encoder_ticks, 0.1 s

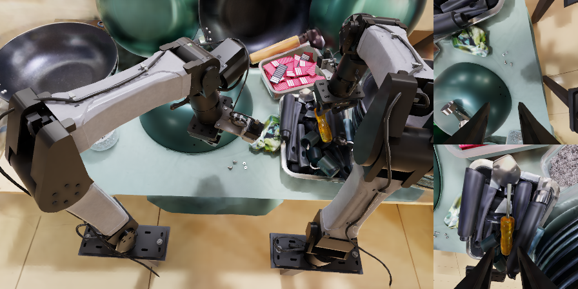R joints -6 102 87 -72 0 -19, 337 -264 125, 3 0 -100, 21 -98 0, 39. L joints -42 89 78 -69 4 67, 227 19 157, 9 -16 -98, -94 32 -13, 47. Camera -123 -7 711, 50 4 -86, 6 -100 -1
1977,3213,3037,1228,2052,1835,39,1571,3059,2938,1265,2092,2813,47

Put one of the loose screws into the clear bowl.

1945,3122,3037,1201,2048,1799,40,1532,3110,2977,1263,2085,2896,46
